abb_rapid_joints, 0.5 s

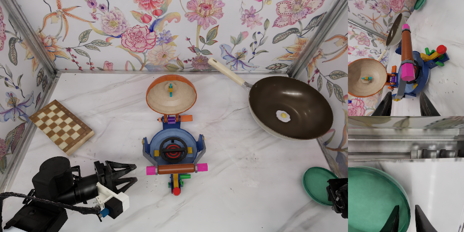R joints -47 81 43 -43 7 43, 155 -496 31, 1 -19 -98, -100 -1 -1, 24. L joints -16 47 12 12 46 76, 206 116 142, 41 -87 -27, -57 -1 -82, 39. Camera 8 8 696, 58 -1 -81, 0 -100 1
T_ROB_R: MoveAbsJ [-46.5,81.2,42.6,-42.7,7.2,42.8], vmax, fine, tool0;
T_ROB_R: g_MoveTo 23.6;
T_ROB_L: MoveAbsJ [-16.5,47.2,12.0,11.8,45.7,75.6], vmax, fine, tool0;
T_ROB_L: g_MoveTo 39.3;

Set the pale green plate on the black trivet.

T_ROB_R: MoveAbsJ [-46.4,80.9,43.2,-44.6,6.8,42.8], vmax, fine, tool0;
T_ROB_R: g_MoveTo 0.0;
T_ROB_L: g_MoveTo 40.0;
